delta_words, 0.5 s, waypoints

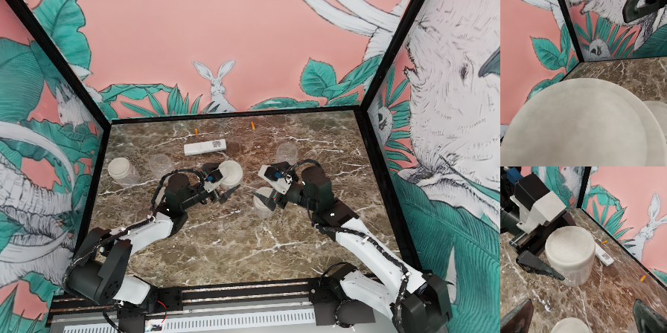R 24 732 370, -79 32 53, 48 -22 85, 90. L -80 799 421, 80 16 58, 53 27 -81, 84. Camera 992, -2 87 49, 100 2 0

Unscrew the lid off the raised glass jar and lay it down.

R left 36 down 6 tipaway 5 ccw 7 tipleft 1 open 1 L up 16 near 6 tipaway 5 cw 2 tipright 1 close 19
